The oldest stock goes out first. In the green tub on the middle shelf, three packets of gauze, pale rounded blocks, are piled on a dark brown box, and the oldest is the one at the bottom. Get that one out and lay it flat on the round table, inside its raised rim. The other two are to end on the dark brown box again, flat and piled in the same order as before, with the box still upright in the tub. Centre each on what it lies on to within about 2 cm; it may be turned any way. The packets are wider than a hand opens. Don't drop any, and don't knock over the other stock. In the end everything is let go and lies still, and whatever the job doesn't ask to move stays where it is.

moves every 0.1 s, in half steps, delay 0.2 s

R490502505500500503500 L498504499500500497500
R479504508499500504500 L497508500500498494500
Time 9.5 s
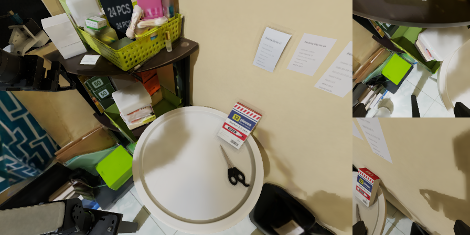C555 R588565281508553584599502489095 L415568323507588547599498489095

R453510520498498511500 L496518499501496487500
R438512525497502519500 L494522500502494483500
R421516535497508527500 L492528501504492474500
R420516542496518531500 L493528502508492470500
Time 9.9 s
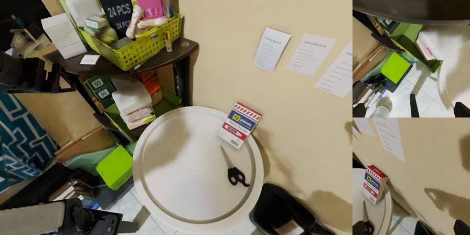C555 R579567284497556583600506499095 L414572322508589544600495492095

R414518552497526537487 L493534502509490463477
R411518565496532541487 L496536505510490458477
R404522578496532547493 L499538507513490455488
R392522583496530550500 L501538508513490452500
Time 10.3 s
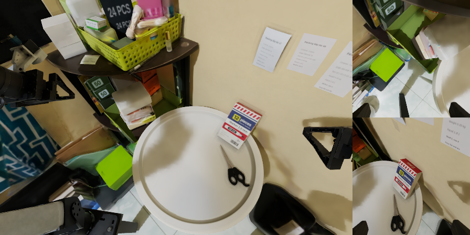C555 R558572289482561577598521507082 L410580321518588544598480501072

R381518584499524555500 L502538510514490451500
R371512583502518558500 L502536513517488451500
R373510580502514558500 L504538511515488452500
R373508578502510558500 L505538512515488452500
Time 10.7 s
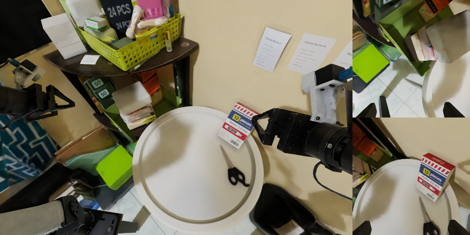C555 R538581301475564573592540497082 L407590320532582547591459510072

R376506575504506559500 L507532514514488454500
R373512572504500559500 L507532514513490455500
R370524569502498561500 L508532515511490457500
R364528570501496562500 L511534515512490460500
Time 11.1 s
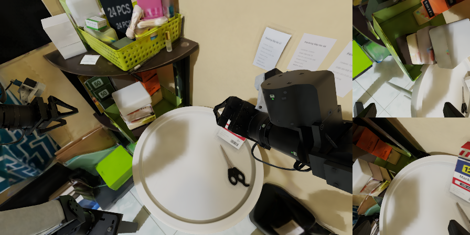C555 R520589312464560571580559491082 L407599320544573552579441516072

R363530568501494565500 L512536516512488460500
R363530571503492566500 L510538519510488458500
R371524568503492566500 L507540522511486457500
R377520567503492564500 L506542524511486457500
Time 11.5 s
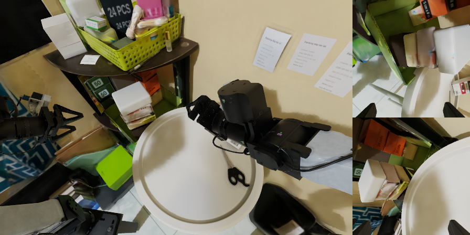C555 R501602323450553568563576487082 L408608321552564556566428521072

R389504565507492559500 L507540525511486457500
R397488566509494556500 L506538527513486458500
R412476564512494550500 L505534528512486460500
R425478562510494546500 L503532527513486461500
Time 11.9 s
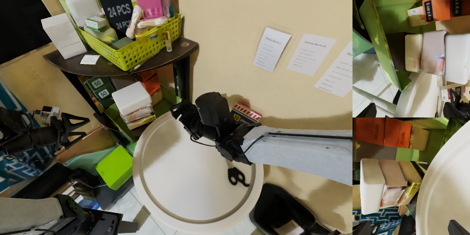C555 R487615332438544565545588483082 L409618323559554561549417526072

R437484559508494539500 L502526528513488464500
R446494562506494535500 L500522527513488467500
R455496557505496531500 L500516524512490471500
R462498555505496528500 L500510521512492474500
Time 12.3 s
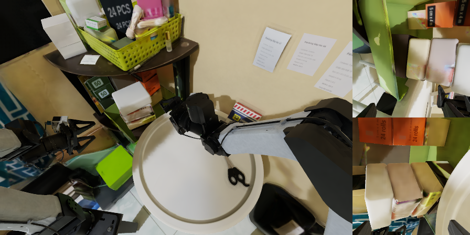C555 R476618341430533564529594484082 L410627325562544565533410529072

R473492543504496522500 L500502518511494478500
R478488531505496518500 L501496514510498482500
R486482519505498512500 L503490508511500488500
R491480513506498508500 L505486504508502491500
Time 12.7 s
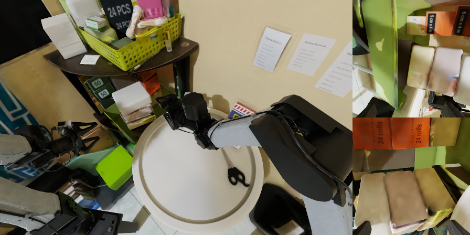C555 R472622348427526563520596483082 L409631328562537570523407529072

R494482510506498505500 L508488499505502491500
R495486509506498505500 L510490498504504490500
R495488509506500505500 L508490497505504491500
R496488510505500504500 L508494497504504493500
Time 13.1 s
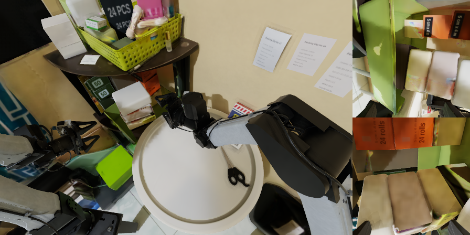C555 R471621348426525563518597483082 L409630329561535571522406527072

R498492509 L505496497
R499494504 L503500497
hold
hold
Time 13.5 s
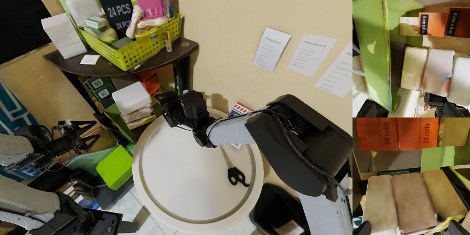C555 R471619349426522563516598485082 L410629329564531570520405524072

hold
hold
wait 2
R489506509502500501500 L506502505
R480510520505500504500 L514504512497502500500
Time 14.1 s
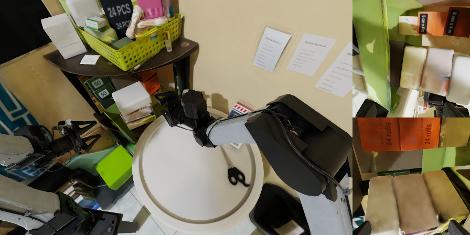C555 R471619349426522563516598485082 L410629329564531570520405524072

R467514535506502505500 L527504527497506503500
R459518544506502508500 L535506542496508505500
R458512551505502507500 L543506554496508507500
R457508552 L541508563495506509500
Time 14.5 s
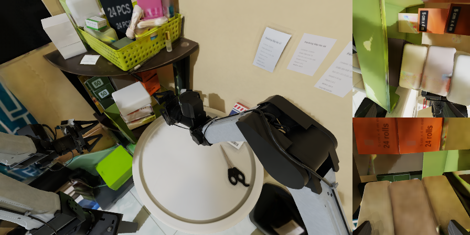C555 R467622355425519564514598488082 L414630330567531567519405524072

R460506545497502503500 L536504569498504511500
R463510539 L527500572501502511500
R470520522485502502500 L515496564501500511500
R475528510478502507500 L508496555502498510500
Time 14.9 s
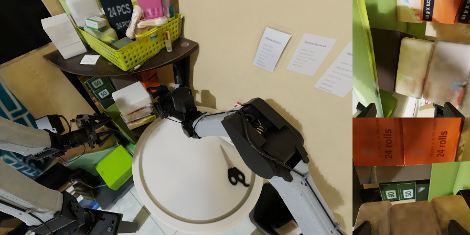C555 R460621364425513565509599492082 L424632336572534560523406526072

R471530493475502507500 L498494541503494508500
R465526485479500506500 L493496529502494507500
R456518474483498504500 L486496519502494507500
R448514468487494502500 L481496513503494505500
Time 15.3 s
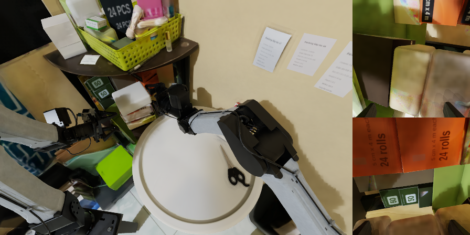C555 R457623366425514565505599484082 L426632340572536559524407527072

R441514461490492499500 L475496504503496505500
R436514457493492499500 L467494498503496505500
R438516459493492499500 L465494491503498505500
R441516458493492499500 L467490489505500504500
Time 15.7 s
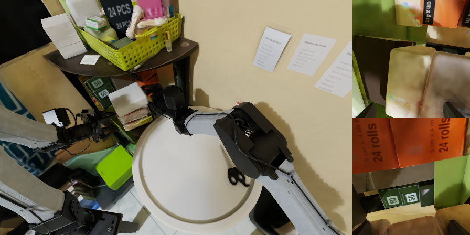C555 R452623364425514564503598482082 L423633339571537560524407528072

R451518465493494496500 L473484492506502505500
R458518469493494496500 L477482496507504504500
R468518472493496496500 L486480501507504504500
R476520476493496496500 L493480505507504504500
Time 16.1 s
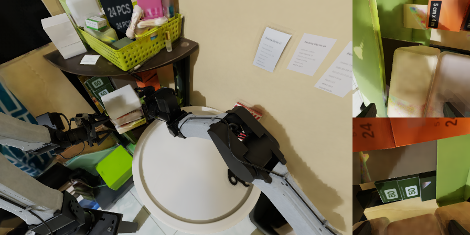C555 R446622362423514563503598482082 L419634336570538561524408529072

R480520477494496495500 L496480507507502504500
R482520479494496495500 L496480510507502504500
R482520479494496495500 L495480512507502504500
R482520479494496495500 L495480512507502504500
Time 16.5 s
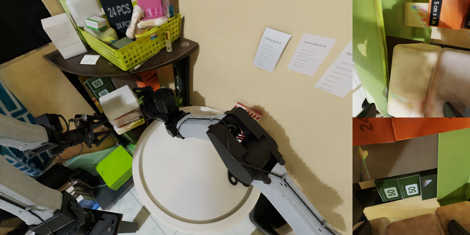C555 R446622361423514563503598482082 L418634335571538560524407529072

R482518479495496496500 L494480513507500504500
R483516483495496496500 L496484510506500502500
R486512485496494499500 L499492504
R489508488 L499496504
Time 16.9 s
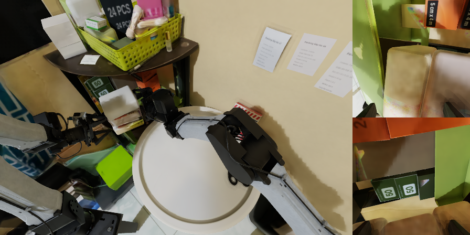C555 R445624360424516563504598480082 L418632336570537561526407527072

R492500491
R494498492
R494496495
R495496496
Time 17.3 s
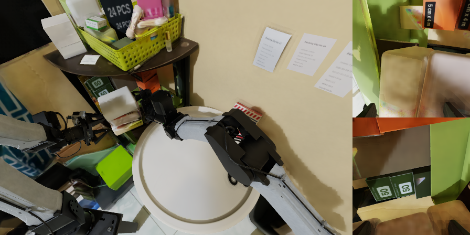C555 R444625359423518562505598479082 L417632337570537561526407526072

R498496499
R498496499
R500494500
R500496500
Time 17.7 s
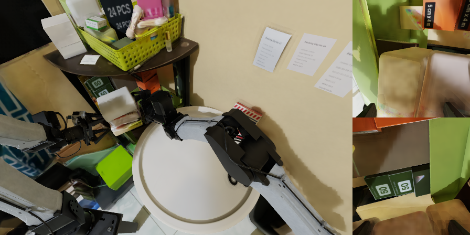C555 R443625359422518561505597478082 L417632337570537561526407526072

R502496501
R500496503
R500496503
R500494503
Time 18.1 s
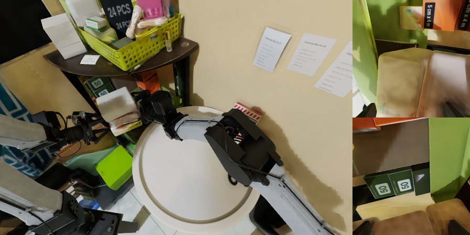C555 R443625358422518560505597478082 L417632337570537561526407526072

R500496503
R503494503506500500500 L498502506
R504492501510498498500 L494502513
R506490500515494498500 L493502520
R507490498520492496500 L491508522
R508490497522492496500 L497516513
R511494496521494494500 L503520505493500499500
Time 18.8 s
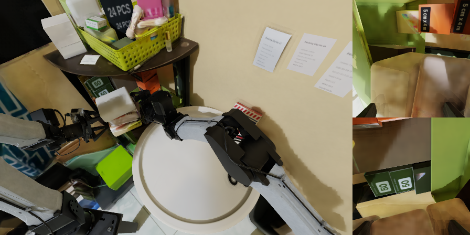C555 R442624358420516558506598482082 L416630340570536562527407523072

R513498498519496493500 L507520501493500499500
R513498498517496493500 L510518501
R513498501512498495500 L510520501
R514500502510500495500 L508520499
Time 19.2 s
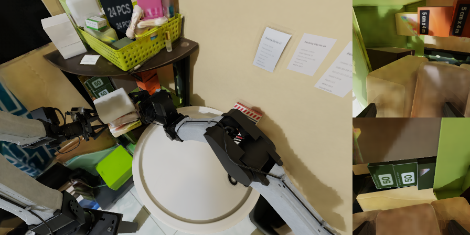C555 R442623356418512556508599489082 L416630341570535562526406524072

R514500505508500497500 L507522498494498500500
R514500505505502497500 L505522497493498499500
R513500506505502497500 L505524494492498501500
R513500506505502497500 L507526492492498501500
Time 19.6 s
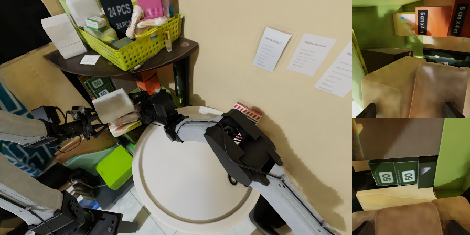C555 R442623356418512555508599491082 L416629342570535562527406522072

R513500506 L507526492492498501500
R512500508 L505524491492498501500
R510498506 L502518494492498501500
R509496508 L500510497
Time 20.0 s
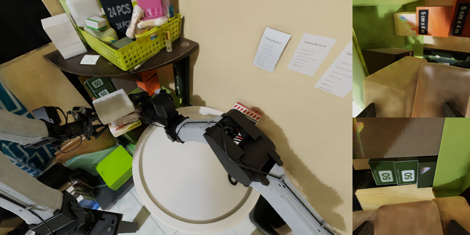C555 R442624355417511555509599493082 L417631342570535562526406524072

R509494508 L500506497
R508490509 L500504497
R508490509 L500504497
R506490508
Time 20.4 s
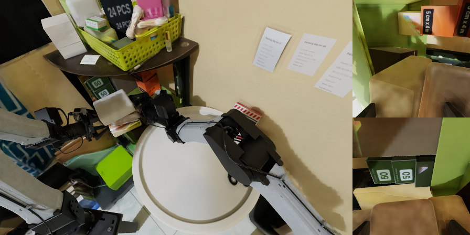C555 R443625355417512555510599493082 L417632341570537561527407525072

R503490505
R503490505
R503490505
R502488504
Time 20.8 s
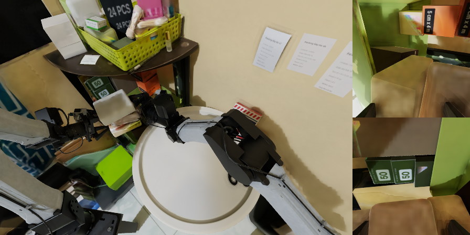C555 R443625355417512555510599493082 L417633341570537561526407526072

R502488504
R500488503
R500488503
R500490503
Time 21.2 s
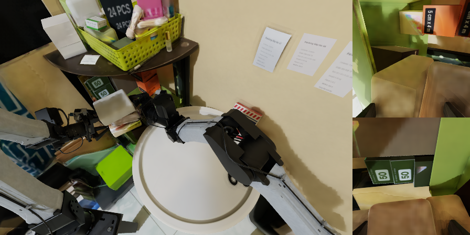C555 R443625355417512555510599493082 L417633341570537561526407527072

R500494503
hold
hold
hold
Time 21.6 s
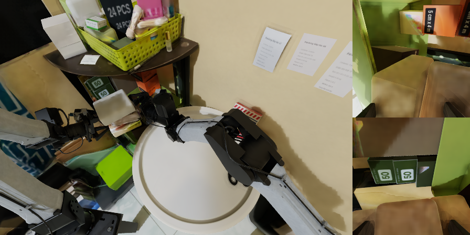C555 R443624355417512555510599493082 L417633341570537561526407527072

R507496504 L494500500
R512490505 L491502498
R517486507 L488504495
R520482507 L484504494
R513488503500498500494 L485502490506498500500
R507496498498498499494 L489500488508496497500
R501498496498496499488 L494498479512494492514
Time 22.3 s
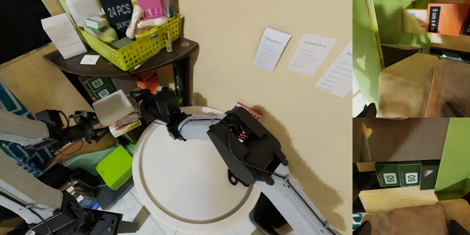C555 R445620357418511557509599494080 L416635339570538560526408528072

R500492494498496499488 L498500472516494488514
R500478494500496500488 L497494473519492485508
R500466494502498501488 L496488480522494484500
R498458496503498503488 L502480486526496486500
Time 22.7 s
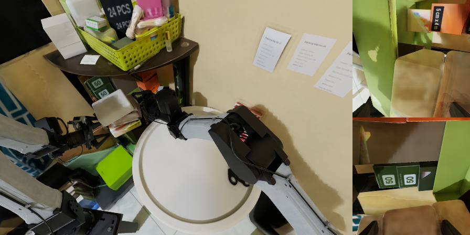C555 R446621357419513556511599492064 L416638334568535564521406528086

R498458496503498503488 L509476489529500485500
R498462499503496503488 L518474492528502487500
R500458503503494505488 L524470497526502488500
R500458506503492505488 L529464509524502494500
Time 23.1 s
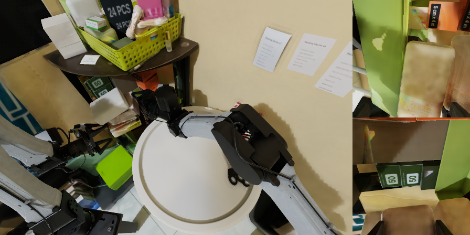C555 R446619357418515556512599491053 L418640330569525568512404523086

R502458510505490507494 L534464522520504499500
R501456511506486508494 L532464531519504503500
R499456510506484508494 L522470533516500503500
R496458507506478508504 L509476524511496502494
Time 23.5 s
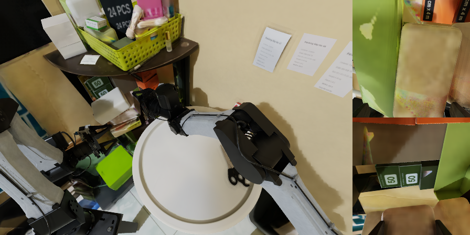C555 R447618358418517554513599490053 L424638331571519568510402518086

R492460501508474509500 L500478516509494502494
R489466498508470509500 L495474512509494502488
R489478498506470508500 L495474509506496502488
R488492495505472507500 L496468507506498502488
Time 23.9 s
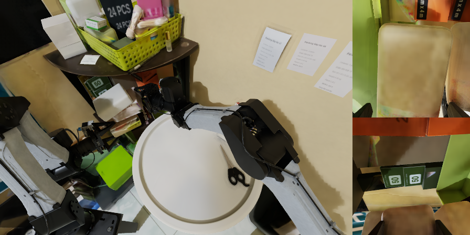C555 R449614360414515548512599491053 L425637333571518569509402516077

R488508495502472504500 L496462507507498504488
R488528492500476503500 L495462506506498502488
R488536492499480502500 L495466503504498501488
R491536492499484502500 L486470482502494501488
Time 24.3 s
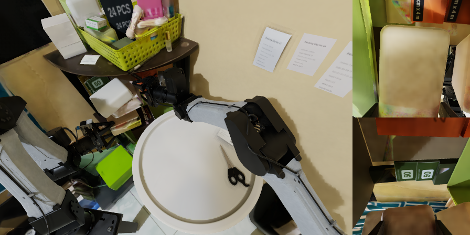C555 R448609361409511540510599495053 L425634333570517569510402515058

R490530494499488502500 L478474462500490503488
R491524495500490503500 L462474437500484506488
R491520498502492504500 L454474422502482510488
R493520499502494504500 L458466415499480510488
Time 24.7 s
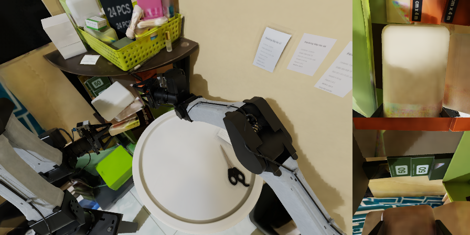C555 R448612360408513536512599493053 L422632328566520573509402519049

R493518499502494504500 L467464413498480509494
R493516499503494503500 L477460411493478505494
R494516500503494503500 L483464408487476499494
R494518500503494503500 L496470419487482494504
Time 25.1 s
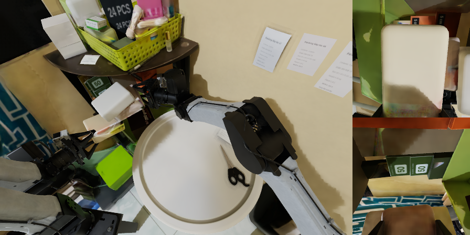C555 R448612360407513535512599493053 L410625317549525584516403520049

R496518499 L507472437488488489500
R497510500 L515478462492496488500
R497494500 L517482480498502490500
R497482500505500504500 L512482492504504495500
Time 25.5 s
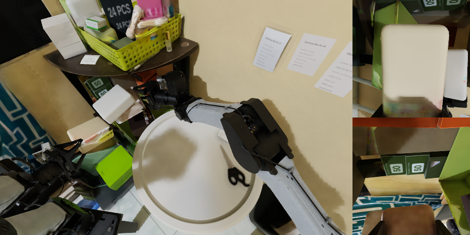C555 R448617360407514533512599493053 L408622307538532587512405530049

R499480502505500504500 L503480500506504500500
R500486500 L496478505509502502500
R500492500 L492476506510502504500
R500494500 L495480506509500502500
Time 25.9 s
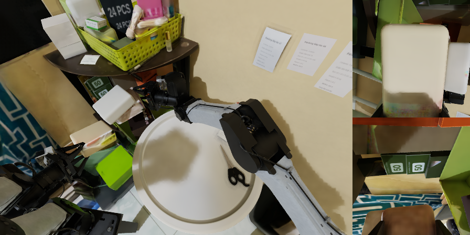C555 R447615360406512533511599495053 L410622305541533585510406532049

R500494500 L496482505509500502500
R500494500 L500488503506500500500
R500496500 L500492503
R500496500
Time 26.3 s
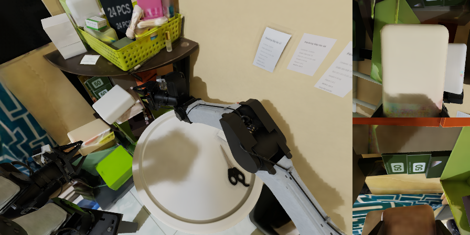C555 R447615360406512533511599495053 L409620306540531586512405529049

R500496500
R500496500
R500496500
R500496500
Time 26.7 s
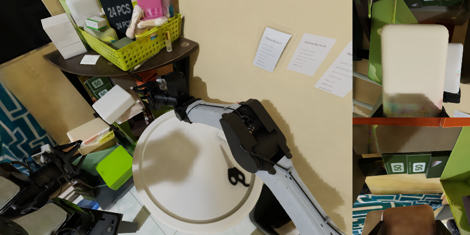C555 R447615360406512533511599495053 L409620306540530586510405529049

R500496500
R500496500
R500496500
R502506504
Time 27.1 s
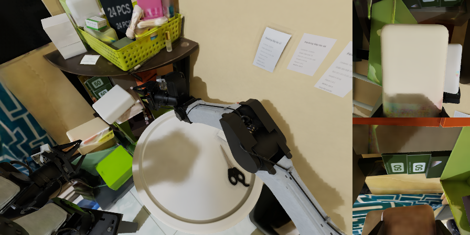C555 R447615360406512533511599495053 L409620306540530587511405528049

R502514507497500500500
R502534515494498498500
R503554521493496496500
R506582524488494492500 L503502503
R507614519482492487500 L503504505
R506624511478490483500 L505506512
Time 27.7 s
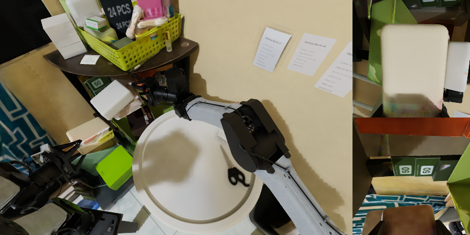C555 R447611364406508533508600498053 L409619306540530587511405528049

R505614504478488483500 L508512518
R501594498479486484500 L505514518
R503578497483488485500 L498512517497494500500
R504570495488490484514 L489512512496492502500
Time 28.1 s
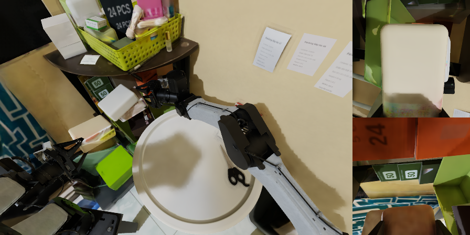C555 R447622366405515528513599491053 L411619308543528586510404526049

R504570493489494482509 L489512506496492505500
R504570493494494476509 L489512504496494505500
R505580491497494470500 L493512502496496505500
R512586495506496463507 L494514500495496503500
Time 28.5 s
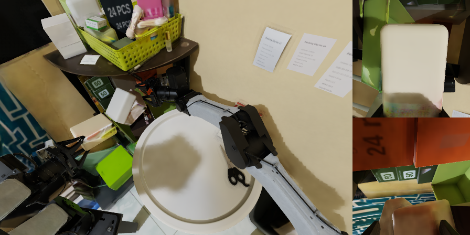C555 R448620368405518527516598491063 L411619310541528587510404526049

R520596499513496458505 L496514499495496503500
R529604504517498456500 L497512500496496502500
R533596508522500460500 L498510499
R532590509519500466500 L498506499
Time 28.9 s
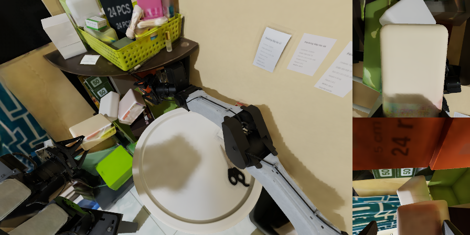C555 R448619368407525526526596501069 L410620310540529587511404527049

R533580511517500472500
R527570505510500477500
R520566499503500481500
R518560497498502485500
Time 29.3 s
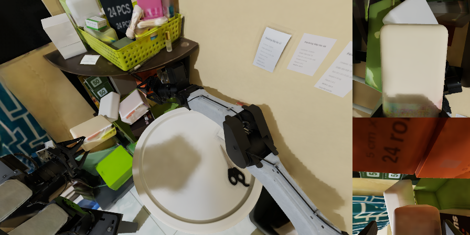C555 R451623370409530529535593513069 L410621310539530587511405528049

R517556499495502488500
R517554499492504488500
R517550499492504488500
R516548500491504489500
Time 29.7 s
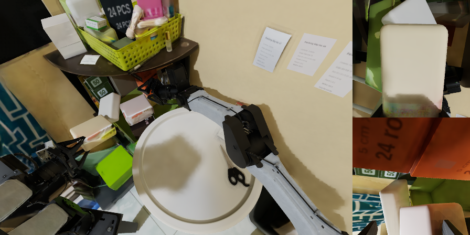C555 R451625370409531529536592516069 L410621310539530587511405528049

R514540502491504492500
R513534503491506492500
R513532503491506492500
R513532503490506494500
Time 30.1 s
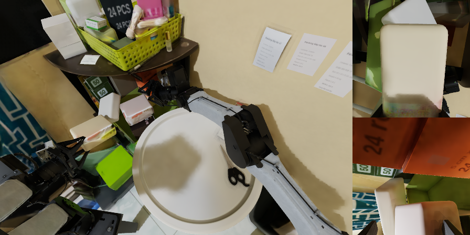C555 R451627369410532529538591517069 L410621310539530587511405528049

R513528503491506495500
R513526503491506495500
R512520505493504496500
R512514508491506498500
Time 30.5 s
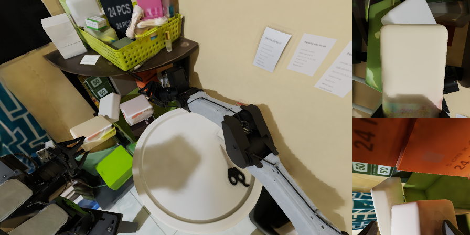C555 R451629368410534528539590516069 L410621310539530587511405528049

R512512508493506499500
R512510508493506499500
R512512508493506499500
R513510509493506499500
R512510508493504499500
R512510508493504499500
R512510508493506499500
R512510508493506499500
R512510508493504499500
R512510508494504498500
R512510508494504498500
R513510509494504498500
